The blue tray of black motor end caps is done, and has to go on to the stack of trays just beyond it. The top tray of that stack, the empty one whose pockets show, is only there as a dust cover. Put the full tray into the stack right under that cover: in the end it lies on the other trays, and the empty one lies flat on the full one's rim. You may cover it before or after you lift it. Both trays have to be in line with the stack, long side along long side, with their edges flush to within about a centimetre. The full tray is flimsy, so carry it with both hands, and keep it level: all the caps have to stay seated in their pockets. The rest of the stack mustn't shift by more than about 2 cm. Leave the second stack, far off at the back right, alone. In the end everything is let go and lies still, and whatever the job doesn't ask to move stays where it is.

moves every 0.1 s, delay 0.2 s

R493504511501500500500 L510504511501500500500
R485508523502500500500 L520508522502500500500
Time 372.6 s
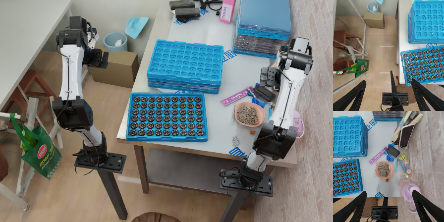C553 R600700435504587549598506483095 L425699463508587548599498488095

R482511529503500500500 L525510528
R482512533504502499492 L525513533503498499492
R485511535505504499492 L523512536505497499492
R484510538507504498500 L525511537507497498495
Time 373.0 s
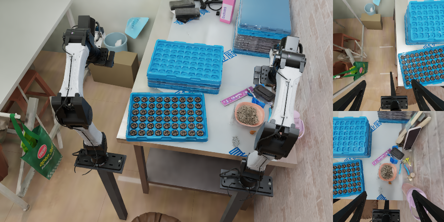C553 R594702441501586551599506487093 L432701468510587548599498484093

R490507530506505499500 L519507531506496499500
R490508530506505499489 L519507532507496499489
R489508533507505498489 L521508534507496499489
R484511537508504498494 L526511537508497498494
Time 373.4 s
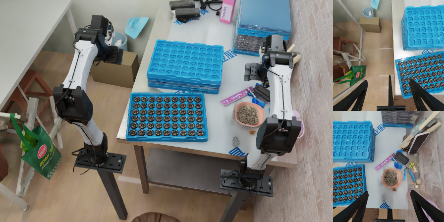C553 R588706450502584554599506487085 L439705477511585551599497484085

R488510531507504499500 L520509531506498498500
R490508532508504499487 L520509532507497498488
R489507534509504498487 L521508534508497499488
R484510538509503498493 L527511537509498499493
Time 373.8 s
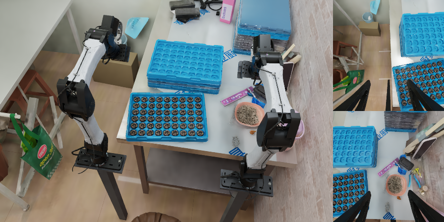C553 R582710459503581558599506487075 L447709485511583555599497484074

R488509530507503498500 L521510530506498499500
R490509531507504498488 L519510530507498499487
R490508533509504498488 L520509533508498498488
R485511538509503498493 L526511537509498498494
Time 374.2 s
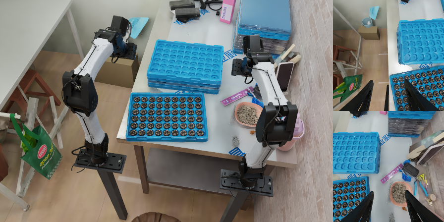C553 R577714468504578563599505487063 L454713494512580559599497483062

R488511531507503499500 L522511531507498498500
R489511531508503499489 L521512531507498499490
R489511533508503499489 L521510533507498498490
R486513537509503499494 L525512538508498498494
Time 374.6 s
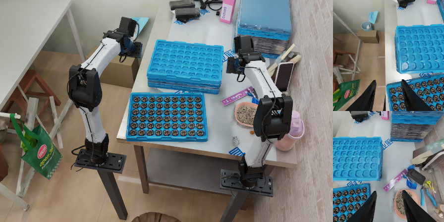C553 R572718477505574567599505487051 L461717503513577563598497483051

R488512531507503499500 L522508532507498498500
R489512531507503499495 L522505533508498498494
R490511532508503499495 L522502535510498497495
R489514535508503499500 L523503539510499497500
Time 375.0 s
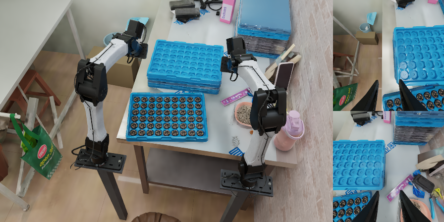C553 R568724486506571570599504487043 L467725511513576564598498483042

R490512531507502499500 L520505533508499498500
R493508527506502499500 L516506528506499498500
R496502523506502500500 L513503524506498498500
R498500522506502500500 L511501522506498498500
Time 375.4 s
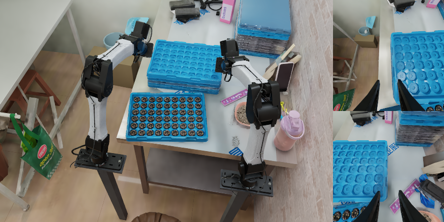C553 R564731494507569572599504487039 L472730519514573567598497482038

R498499520506502500500 L510502519505498499500
R498499517505502500500 L509502516504499499500
R498498516505502500500 L509500515504499499500
R498497515504502500500 L508499514504499499500
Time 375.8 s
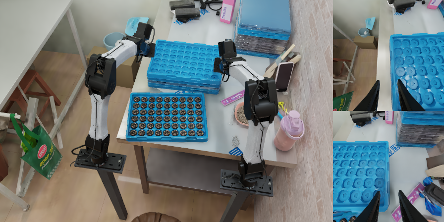C553 R564735498507568573599504487039 L475734524514571569598497483038

R498497514504502500500 L508499513504499499500
R498498513504502500500 L508500513504499499500
R499498512504502500500 L508500512503499499500
R499497511504502500500 L507498511503499499500
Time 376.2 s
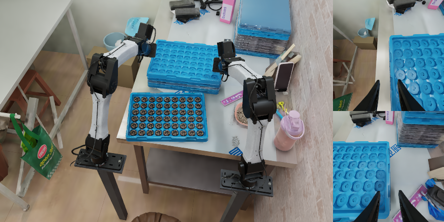C553 R563737500507568573599504487039 L476736526514571569598497483038

R499495509503502500500 L505496509503499499500
R499494508503502500500 L505495507503499499500
R499494508503502500500 L505495506503499499500
R500494507503502500500 L504495506503499499500
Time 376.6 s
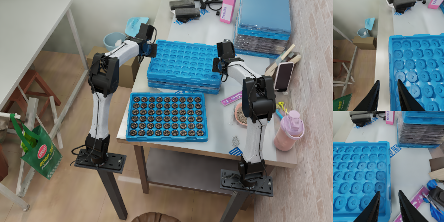C553 R563738501507567574599504487039 L476737527514571569598498483038

R500495507503502499500 L504495506503499499500
R499495505 L504496506503499499500
R499497503 L503497504
R499498502 L501499502
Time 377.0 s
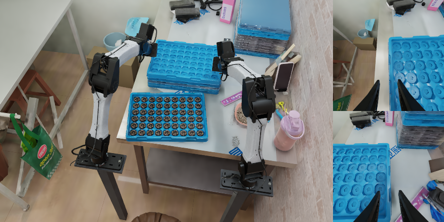C553 R563737503508566575599504486039 L477736528514570570599497483038

hold
hold
hold
hold
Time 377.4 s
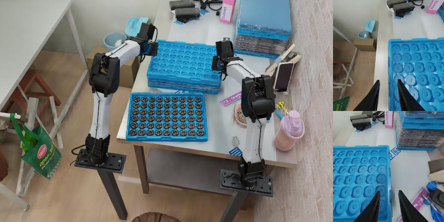C553 R563736503509565576599504485039 L477735529514568572599497484038

R501510505 L503510503
R501519510 L506519506
R501519509 L506519505
R502519510 L505520506
R503513509 L504516506
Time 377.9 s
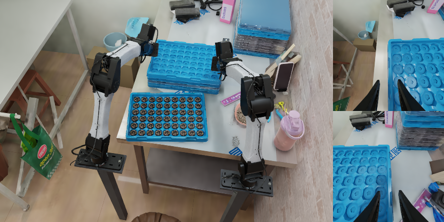C553 R562739505509565575599504485039 L478738530514568572599497484038

R503512510 L503515507
R502510508 L502514506
R503509507 L501511505
R504506506 L501508505
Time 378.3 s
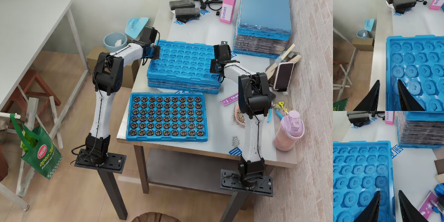C553 R562744507509565575599504485039 L479743532514569571599497484038

R504506507 L501507505
R505505506 L500506504
R505506506 L500506505
R505507505 L500506505
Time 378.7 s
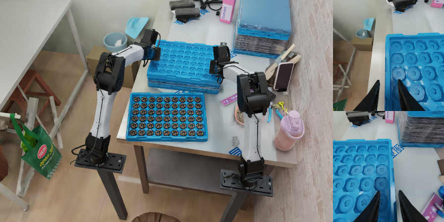C553 R562747509509565575599504485039 L480747533514569571599497484038

R504505504 L499505504
R504503503500499501495 L498503502500500500495
R503501502500499501495 L498501501500500500495
R503500502500499501490 L498500501500500500490
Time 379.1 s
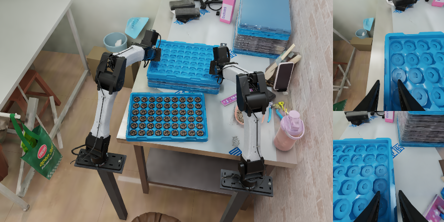C553 R562749510510565575599504484038 L481749534514569571599497484037

R503501501499499501490 L498501501500500500490
R503501501499499500490 L498501501500500500490
R503502500499499500490 L499501500499500500490
R501503499499499500490 L500501500499500500490
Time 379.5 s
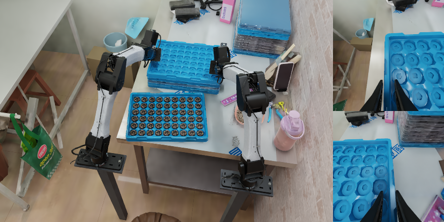C553 R563749511509564576599504484026 L481749534514568572599497484024

R500503499499499500490 L500501500499500500490
R499503499499499500492 L500502499499500500492
R497502498499498500494 L500502498499500500494
R497502498499498500495 L500502498499500500495
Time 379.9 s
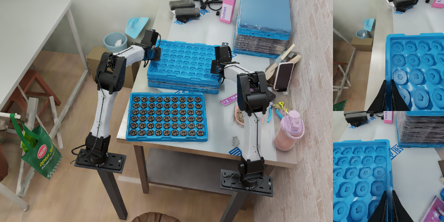C553 R564749511510564576599505484013 L480748535513568572599497484011

R498502498499499499495 L500502498499500500495
R498502498499499499495 L500502498499500500505
R499502498499499500505 L500502498
R500502499 L500502498
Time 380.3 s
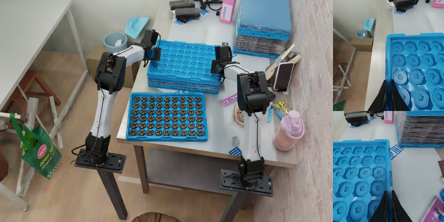C553 R564749511509564576599505484011 L480748535513568572599497484011

R500502499 L500502498
R500502498 L500502498
R500502498 L500502498
R500502498 L500502498
R500502498 L500502498
R500502498 L500502498
R500502498 L500502498
R500502498 L500501499
R500502498 L500502499
R500502498
R500502499 L500502499
R500497496 L499496496
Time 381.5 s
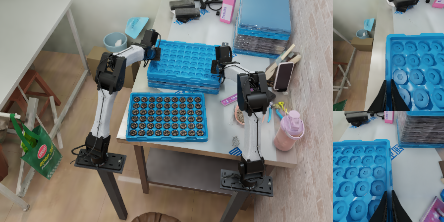C553 R564749511509565576599505485011 L480748535513568572599497484011

R499491494 L499491494
R498483487 L497483487
R496475481 L495475481
R492471471 L491470469
R489467466501500499500 L488466462501499500500
R490467471 L489466467503499500500
R491469473504500499500 L489466468506498499500
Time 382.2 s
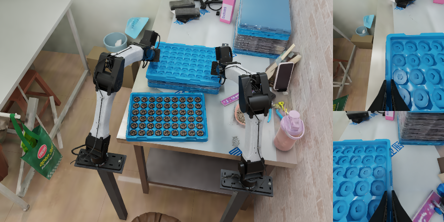C553 R562747505507568573599505486011 L479747529513572569599497485011

R491471475506500499500 L490468468508498499500
R492474476506500499500 L490472469508498499500
R492474477507500499500 L491471470509498499500
R492473478508500499500 L491470471510498498500
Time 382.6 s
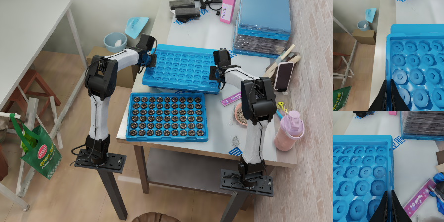C553 R558745494504570571599505489011 L474745515510575566599497488011

R493475479508500499500 L491472473511498499500
R492474479509500499500 L491471472511497499500
R492475479509500499500 L491472472511497499500
R493476482509500499500 L492474475511498499500
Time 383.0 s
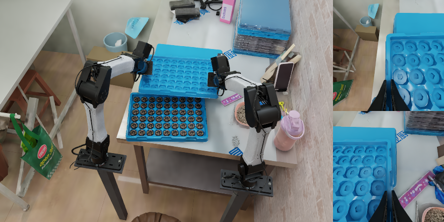C553 R555745484502571570600505493011 L470745502508576565600497491011

R492476481509500499500 L491475474511497498500
R492477480508499499500 L491476472511497499500
R492479480508500499500 L492478473510497499500
R491479479508500499500 L491478472510497499500
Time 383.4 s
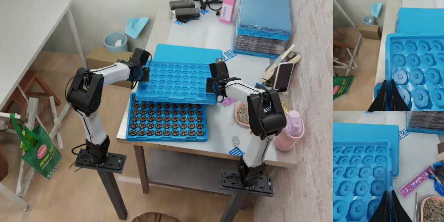C553 R552744476500570571600505496011 L466744492506575566600498494011

R490482476507500500500 L489480470509498499500
R490484477507500500500 L490483471509498499500
R490485475506500500500 L490485470508498499500
R490487473506500500500 L490487469508498499500
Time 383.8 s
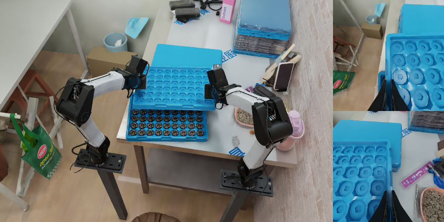C553 R549743466497569573600504499011 L462743478503573568600498498011

R491489475505501500500 L491489472507498499500
R490492473505501500500 L490492471507499499500
R490494474505502500500 L491494474507500499500
R490496474504502500500 L491497475506500499500
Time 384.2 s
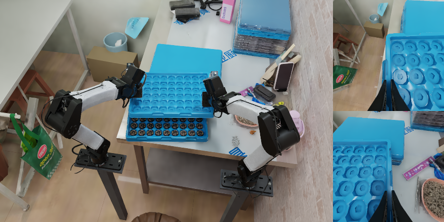C553 R545743456496568573600504502011 L458743466502572569600498500011

R493494480504503500500 L494495482506500499500
R496496486504503500500 L497496489506501499500
R498497490505503500500 L499498494507501499500
R498498493505503500500 L500499497507501499500
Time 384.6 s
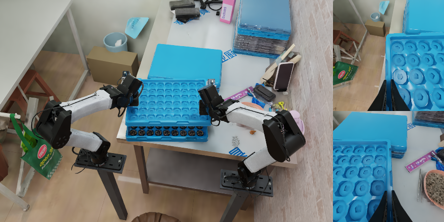C553 R542745448495568573600504503011 L455745458501572569600498501011

R499496496505503500500 L501497499507501499500
R499493499506503500500 L501494502508501499500
R499492500507503500500 L501493503508501499500
R499492500507503500500 L501493503509501499500
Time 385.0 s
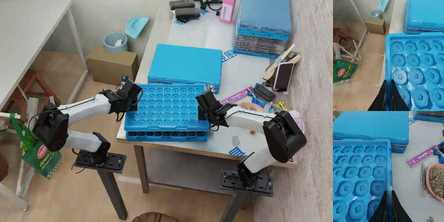C553 R541749443495569572600504502011 L454749453501574568600498501011

R500492500507503500500 L501493503509501499500
R500490502507502500500 L502492505508500499500
R501487504506503500500 L503489507508501499500
R502485505506503500500 L503488508508501499500
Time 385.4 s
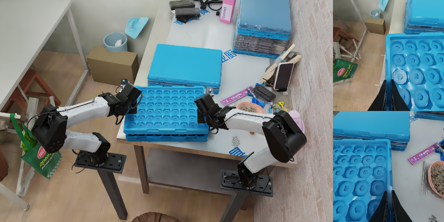C553 R540752441495569572600504502011 L453751451501573568600498501011

R501485505506503500500 L503488508508501498500
R501485505506502500500 L503488508508501498500
R502485505506503500500 L503488508508501498500
R502487505505502500500 L503488508507501499500
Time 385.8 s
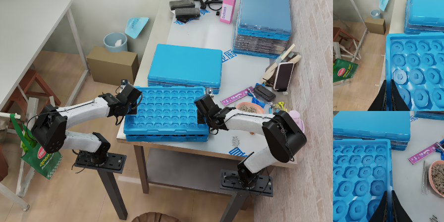C553 R540752441495569573600504502011 L453751451501573568600498501011

R501489505504502500500 L503491507506500499500
R500492504503501501500 L501494505504500500500
R499495504 L500496503
R498496503 L500497502
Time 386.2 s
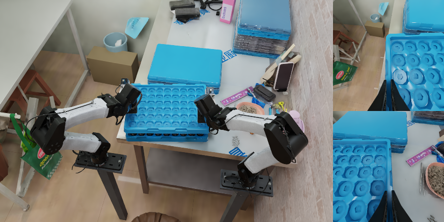C553 R541750442497566575600503501011 L454749452502570572600497499011

R498497502
R498498502
R498498502
R498498501
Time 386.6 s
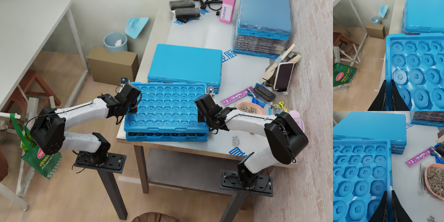C553 R541749442497565576600503501011 L454748453502568573600497499011

R498499501
R498499501
hold
R498499501
R498499501
R498500501
R498500501
R498500500
R498507500 L500508500
R499515500500500500500 L499514500
R499522501 L499522500
R500526500 L499525499
R500524500 L500522500
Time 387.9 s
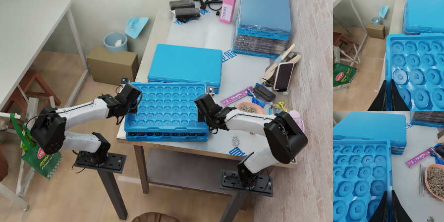C553 R541749443498565576600503501011 L454748453502568574600497500011

R501517500 L500515500
R501515500 L500513500
R502513499 L500512500
R502514499 L501513500
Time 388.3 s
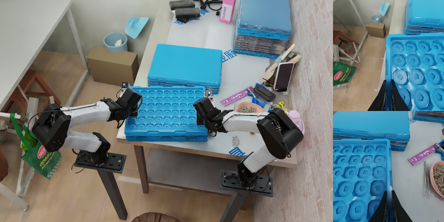C553 R540755443498566575600503501011 L454755453501568573600498500011

R502513499 L501511500
R502513499 L501512500
R502514499 L501512500
R502511499 L501509500
